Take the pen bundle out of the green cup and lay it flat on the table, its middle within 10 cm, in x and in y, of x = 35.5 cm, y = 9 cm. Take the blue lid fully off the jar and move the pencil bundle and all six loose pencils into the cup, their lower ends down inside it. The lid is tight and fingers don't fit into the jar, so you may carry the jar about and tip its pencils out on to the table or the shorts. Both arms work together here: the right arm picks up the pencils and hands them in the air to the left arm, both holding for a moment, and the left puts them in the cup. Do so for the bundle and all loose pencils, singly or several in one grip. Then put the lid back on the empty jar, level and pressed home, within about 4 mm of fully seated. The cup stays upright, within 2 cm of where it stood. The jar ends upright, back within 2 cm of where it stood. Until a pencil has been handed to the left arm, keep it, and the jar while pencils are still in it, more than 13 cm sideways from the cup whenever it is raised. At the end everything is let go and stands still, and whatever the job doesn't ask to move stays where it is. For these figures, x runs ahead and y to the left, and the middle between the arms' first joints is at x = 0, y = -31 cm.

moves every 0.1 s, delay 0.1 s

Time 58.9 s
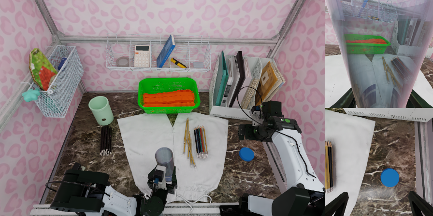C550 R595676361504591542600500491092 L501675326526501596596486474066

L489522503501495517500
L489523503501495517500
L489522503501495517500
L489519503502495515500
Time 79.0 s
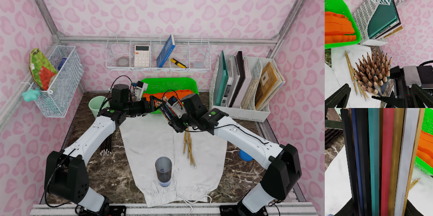C550 R508667378452572550573501569055 L495647383588528538543420459092

R481475495507492508490 L513520500496500501500
R479475494507490508490 L510519498496500502460
R478475493508490508490 L509519497496500502460
R478474493508489508490 L508520497496500502460
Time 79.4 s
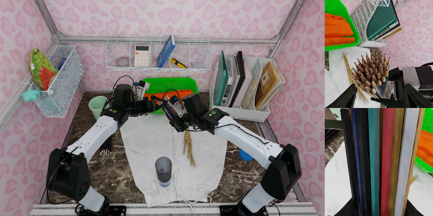C550 R508667378453572551574500568055 L496648385587529540545420461053

R479476493507490508490 L508514493497502501460
R483477496506492508490 L507510493498503501460
R483477496506492508490 L507510493498503501460
R483477496506492508490 L508510493498503500460
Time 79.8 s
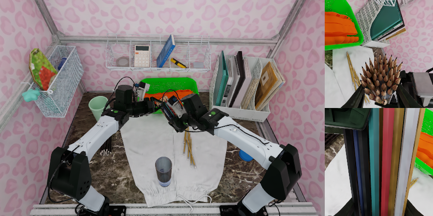C550 R507666377452571551573500569055 L496649385587530540545419462048

R483477496506492508490 L508510493498503500490
R483477496506492508490 L507509493498503501490
R483477496506492508490 L507510493498503501490
R484478496506492507490 L508510493498503501490
R484478496506492507490 L508510493498503500490
R484478496506492507490 L507509493498503500490
R484478496506492507490 L507509493498503501490
R484478496506492507490 L508510493498503501490
R483478496506492507490 L508509493498503500490
R484478496506492507490 L507510493498503501490
R484478496506492507539 L507510493498503501490
R484478496506492507539 L508509493498503500490
R485478496506493507531 L507509493498503500490
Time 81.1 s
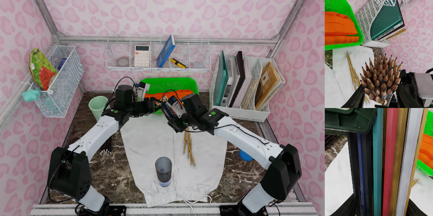C550 R503663376445567550568501574091 L497651385587531539545419463048

R499491500502499503500 L505505494
R502498501 L504504494
R502499501 L504504494
R502499501 L504504494
R507493496 L504504495
R512488492 L504504494
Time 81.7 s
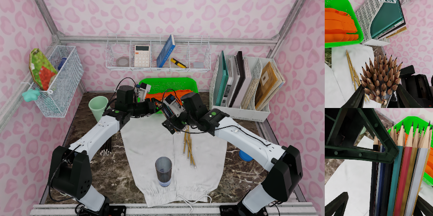C550 R502660376443565550566500575093 L497651385587531538545419463048

R523477482 L503503495
R532473475 L503501497
R542494468492510494492 L495494498502498503490
R546519464485518490492 L488488498503495505490
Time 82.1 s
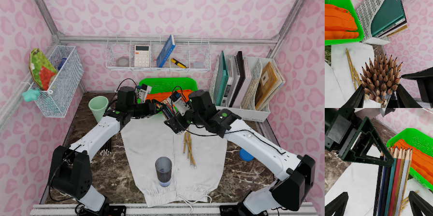C550 R506646369437557552564500577089 L497653384587532537546418464048

R547555465478528486483 L470473499505490512490
R547583466472535483487 L455453499510485517490
R548597468470540481482 L438436503514481521490
R551594471471544480488 L428434506516479523490
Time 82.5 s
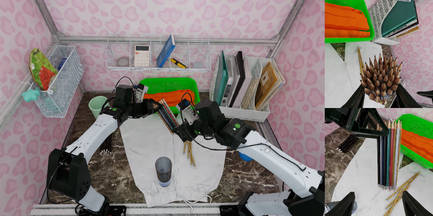C550 R514657357450569552577509563067 L488648386576544548561427470048

R553586471474545481482 L423451512512480525490
R555579471476545481488 L422472518508480526490
R553572474479542481486 L421487523505481525490
R550566476481538481492 L423494528504482525490
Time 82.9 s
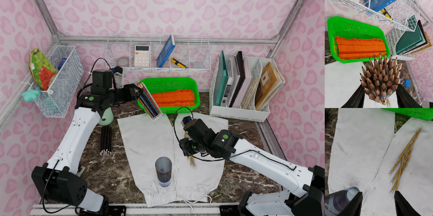C550 R522677347472585545594514532046 L464632392552550569581446478048

R544554481486530482493 L424495532504483524490
R541544485489524483500 L425489532505483524490
R536531491493517485500 L425483532507484524490
R532524494495513485500 L424479532508484524490
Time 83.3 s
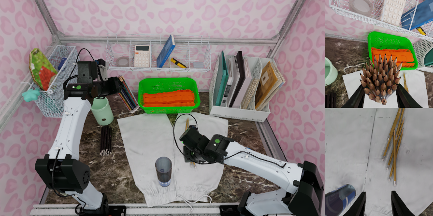C550 R526686343483590539598513512040 L441633404526559577594465495048

R531522495496510485500 L425478531509484524490
R530522496497508484500 L426479531508483524490
R530521496497507484500 L436480526507485521490
R530522496497506484500 L444480523507487519490
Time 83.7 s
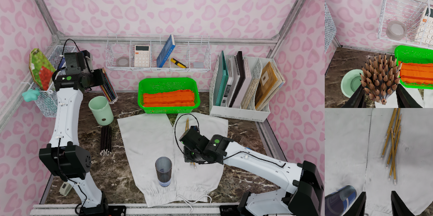C550 R526686343483591539599514509040 L419630415501557582598485510048

R530522496497506484500 L458481515506491515490
R530522496497506484500 L469481510506493512490
R529521496497506484500 L481481505506496509490
R529520496497506484500 L489481502505498506490
